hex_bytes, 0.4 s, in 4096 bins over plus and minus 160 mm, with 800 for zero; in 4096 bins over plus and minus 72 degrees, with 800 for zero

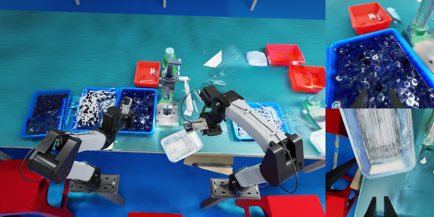R 190 796 364, -17 98 -5, -24 0 97, 12. L -150 852 501, 33 49 81, 92 1 -38, 30. Camera 904, 1 85 52, 100 -1 0

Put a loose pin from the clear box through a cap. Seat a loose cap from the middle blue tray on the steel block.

A248BDA408297A5724DEF80A8027F8800800800AD9
